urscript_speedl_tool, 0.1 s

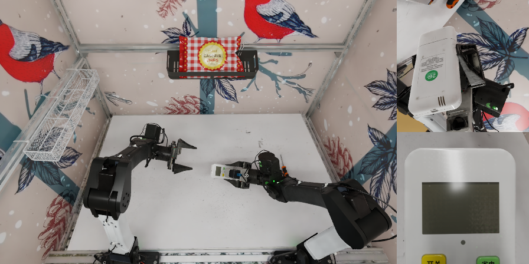R 121 776 434, -83 41 39, 14 -52 84, 54. L -25 716 464, 97 24 -4, 20 -73 65, 83. Camera 885, 0 77 64, 100 0 0

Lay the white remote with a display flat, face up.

speedl(in_tool([-0.031, -0.056, -0.030, 0.41, -0.45, 0.28]), a=5) # right
rq_move(140) # right
speedl(in_tool([0.002, 0.006, -0.002, 0.00, 0.00, 0.00]), a=5) # left
rq_move(27) # left
